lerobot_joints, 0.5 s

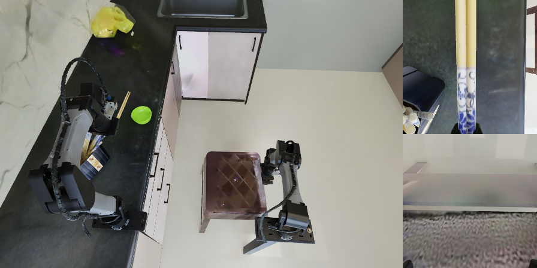R joints -9 196 118 -9 2 79, 384 -374 -414, 3 -3 -100, -100 -4 -3, 93. L joints 11 80 75 -68 0 15, 287 363 193, 27 5 -96, -6 -100 -7, 10. Camera -158 -16 907, 54 4 -84, 6 -100 -1
{"right_j1.pos": -8.8, "right_j2.pos": 196.2, "right_j3.pos": 117.7, "right_j4.pos": -9.2, "right_j5.pos": 1.7, "right_j6.pos": 78.7, "right_grip.pos": 99, "left_j1.pos": 10.5, "left_j2.pos": 80.4, "left_j3.pos": 74.6, "left_j4.pos": -68.3, "left_j5.pos": -0.1, "left_j6.pos": 14.5, "left_grip.pos": 11}

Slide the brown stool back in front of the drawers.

{"right_j1.pos": 0.4, "right_j2.pos": 196.7, "right_j3.pos": 115.8, "right_j4.pos": -9.8, "right_j5.pos": 0.1, "right_j6.pos": 85.4, "right_grip.pos": 100, "left_j1.pos": 5.3, "left_j2.pos": 89.0, "left_j3.pos": 74.7, "left_j4.pos": -55.4, "left_j5.pos": -0.1, "left_j6.pos": 5.9, "left_grip.pos": 0}
